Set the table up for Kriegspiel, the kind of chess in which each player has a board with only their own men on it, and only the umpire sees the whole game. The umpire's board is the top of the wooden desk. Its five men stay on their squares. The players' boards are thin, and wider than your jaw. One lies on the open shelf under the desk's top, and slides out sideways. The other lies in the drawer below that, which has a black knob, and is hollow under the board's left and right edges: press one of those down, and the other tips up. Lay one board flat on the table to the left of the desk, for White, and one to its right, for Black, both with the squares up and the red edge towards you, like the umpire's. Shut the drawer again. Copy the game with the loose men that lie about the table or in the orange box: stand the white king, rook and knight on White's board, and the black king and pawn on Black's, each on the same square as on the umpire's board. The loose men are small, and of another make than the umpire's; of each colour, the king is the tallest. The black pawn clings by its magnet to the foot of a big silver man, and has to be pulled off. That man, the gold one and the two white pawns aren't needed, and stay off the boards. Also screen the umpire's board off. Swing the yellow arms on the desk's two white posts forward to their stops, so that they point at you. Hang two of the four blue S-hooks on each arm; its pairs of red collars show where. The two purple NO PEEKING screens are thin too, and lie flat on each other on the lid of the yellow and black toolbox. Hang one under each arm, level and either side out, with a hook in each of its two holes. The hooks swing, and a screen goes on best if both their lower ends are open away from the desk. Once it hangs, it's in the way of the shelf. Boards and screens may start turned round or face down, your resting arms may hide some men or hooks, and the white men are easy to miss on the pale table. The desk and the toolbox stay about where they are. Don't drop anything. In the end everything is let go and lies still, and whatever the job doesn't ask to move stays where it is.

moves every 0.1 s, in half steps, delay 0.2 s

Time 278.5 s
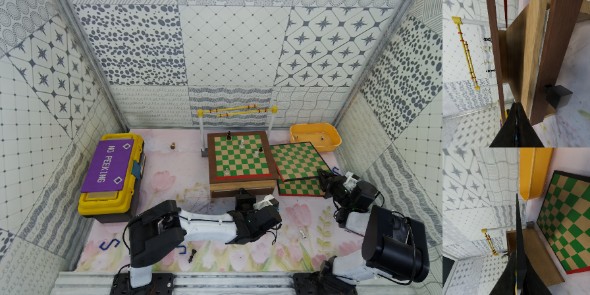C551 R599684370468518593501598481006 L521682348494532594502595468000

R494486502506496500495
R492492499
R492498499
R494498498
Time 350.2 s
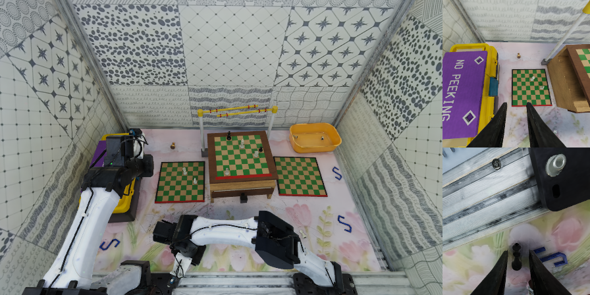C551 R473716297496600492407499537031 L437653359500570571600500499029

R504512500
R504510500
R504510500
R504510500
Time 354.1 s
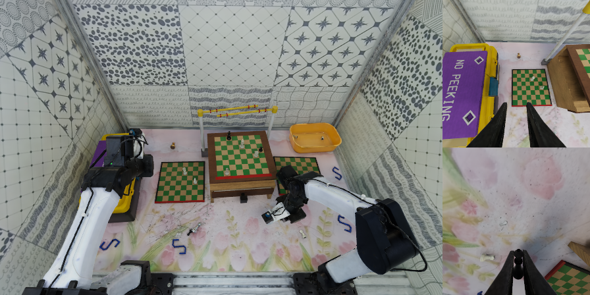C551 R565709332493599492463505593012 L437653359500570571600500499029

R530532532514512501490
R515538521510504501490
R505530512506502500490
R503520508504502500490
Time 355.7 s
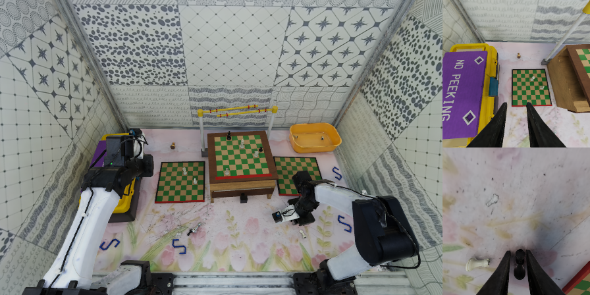C551 R575719334492600495474503596023 L437653359500570571600500499029

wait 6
R510496503503504490500
R518494505505506478500
R525490510513510459500
R531486516522512439500
R531486516526510432500
R527486512527510430500
R518488507520506445500
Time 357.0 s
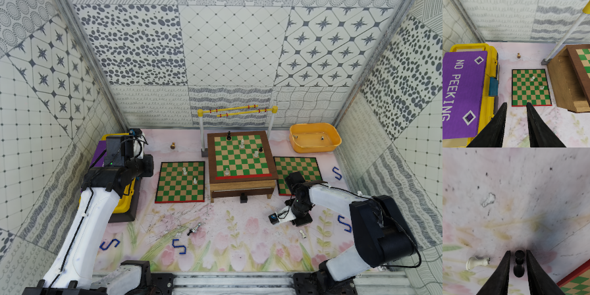C551 R576719334508600500473502596023 L437653359500570571600500499029

R508490503515504457500
R506492504510504473500
R504496504507504482500
R504496504505504490500
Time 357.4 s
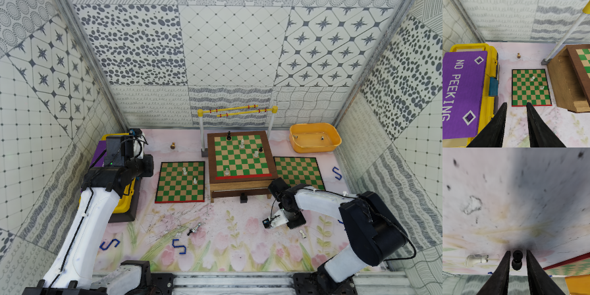C551 R576718335533594510472500596023 L437653359500570571600500499029

R504496504502504494500
R504496504
R504496504
R504496504
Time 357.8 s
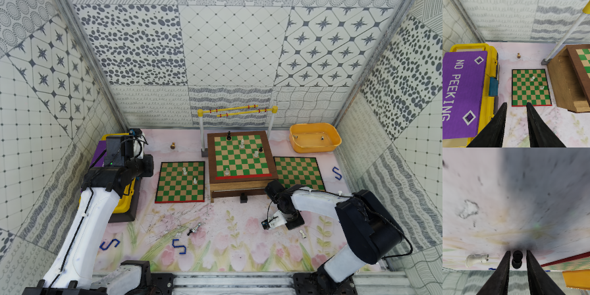C551 R576718335536592511472500596023 L437653359500570571600500499029

R504496504
R504496504
R504496504
R504496504
R504496504
R504496504
R504496504
R504496504
R504496504502504496477
R504496504502504496477
R502496502500504498488
R502496502500502498488
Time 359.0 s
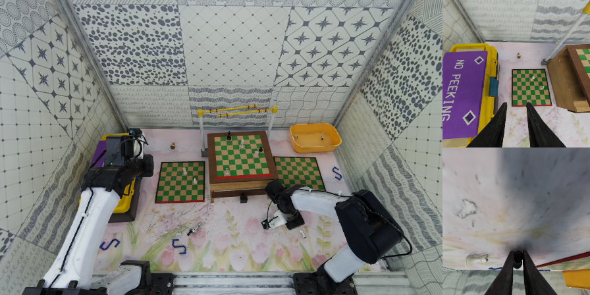C551 R576718335537592511472499596012 L437653359500570571600500499029

R502496502500502498488
R502496502
hold
hold
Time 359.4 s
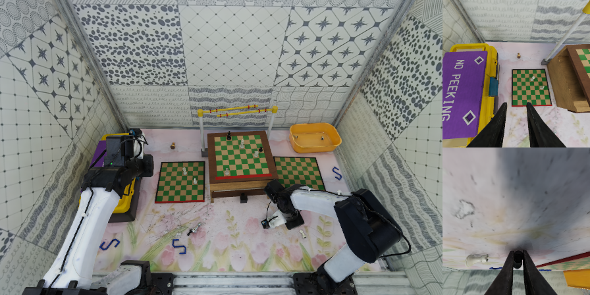C551 R576718335537592511474500596012 L437653359500570571600500499029

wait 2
R496472500500498506490 L522526477490510505500
R490446499499498512490 L545552455479520511500
R483438521508502539490 L573582431469534514500
R477438541516508565490 L586604415463540516500
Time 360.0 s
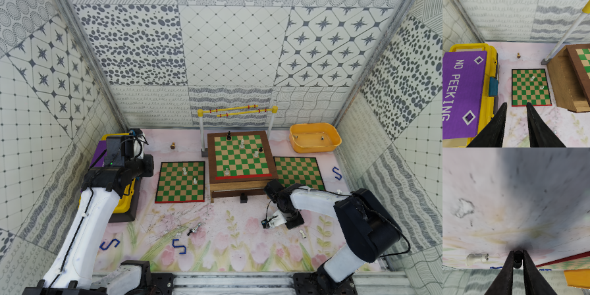C551 R576717335538592510474500597012 L438654359501571570600501498029

R492452564521514582490 L588608411461544518500
R493460584526514588490 L588608411463544518500
R498472600528516588490 L586608411463544520500
R497474612530516590490 L584612411463544520500
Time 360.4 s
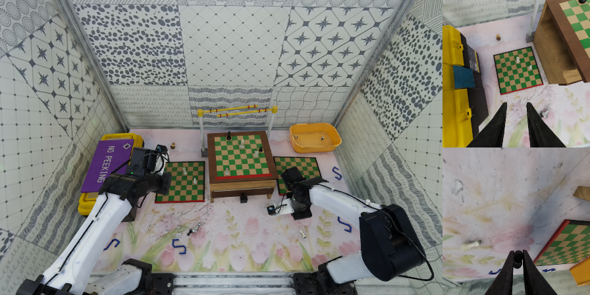C551 R579709342514598515488487598012 L454668348512582556597504474029

R492472632534520590490 L582614413463544520500
R488468648536524591490 L582614415463544518500
R480460659536526589490 L569602428465540516500
R477448669538530589490 L560592444469536514500
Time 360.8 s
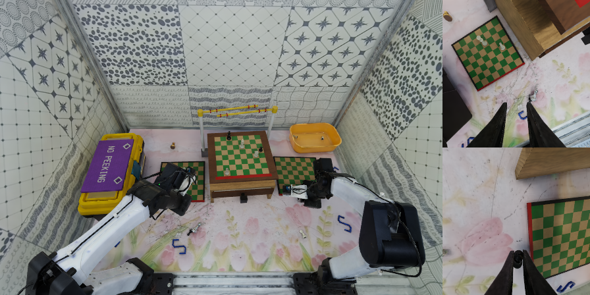C551 R585710356480595524516479597012 L470684335517592535585505448029

R475440677536530591490 L540572463473526510500
R475434677536530593490 L526560474477520511500
R479432671534526590490 L509538481486512507500
R483430663534524590490 L503520484492508503500
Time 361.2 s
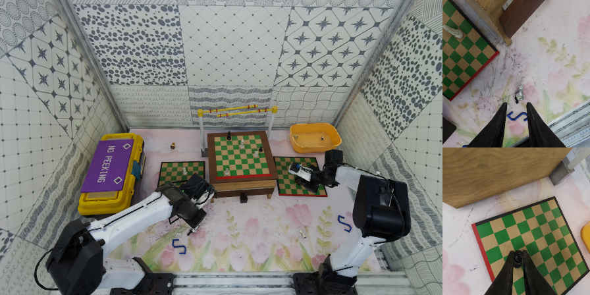C551 R586709379453578541543479588012 L479698328514597518575502433029

R487436641531518582490 L501506486496506500500
R490442620529512574490 L499506486496506502500
R493462582525506554490 L497506486496506502500
R495478554522500535490 L497506484494504502500
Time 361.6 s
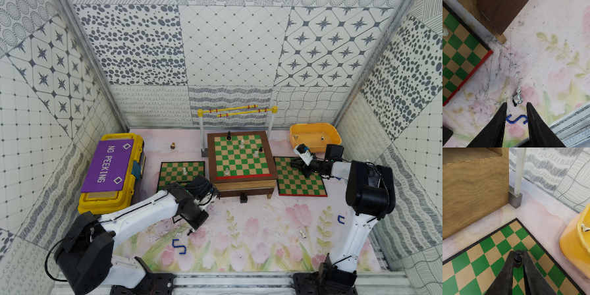C551 R585709402437552557564493577012 L480701327513598515573501432029

R494486528517496521490 L497506486494504502500
R495494516513496513490 L495506488
R495494508511496509490 L495504490
R496492504510496507490 L495504492
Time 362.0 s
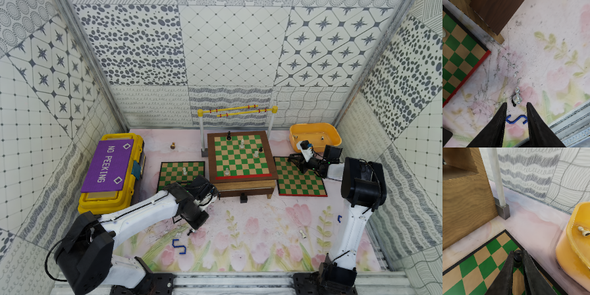C551 R585711409432538562568502573012 L481701327513598514572500430029

R496492502508496505490 L496502496
R496492500508496503490
R496494500508494503490
R496494500508494503490
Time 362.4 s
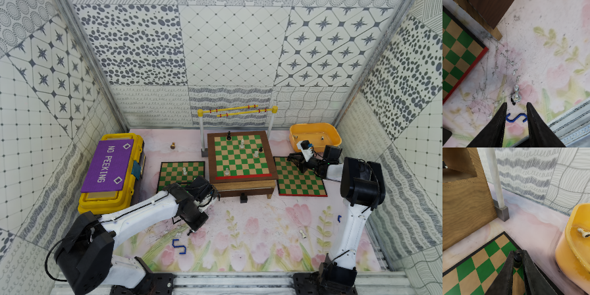C551 R585711410431536563568502573012 L480701326513598512571500430029

R496494500506496502490
R496494500
R496494500
R496494498
